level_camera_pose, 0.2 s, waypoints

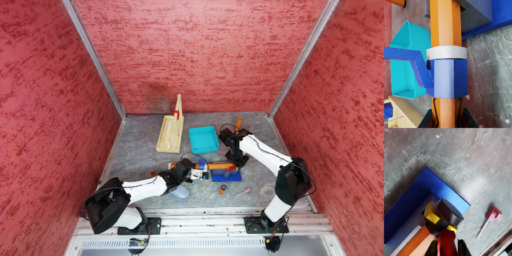R 239 767 382, 22 97 1, 71 -16 -69, 21. L 9 802 383, 45 63 63, -2 72 -70, 28. Camera 888, 0 77 64, 100 0 0
R560692346522597501571484431021 L502701346545563563498572430028

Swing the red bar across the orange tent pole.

R560692346523597501571484431020 L502700346546562563499572431000
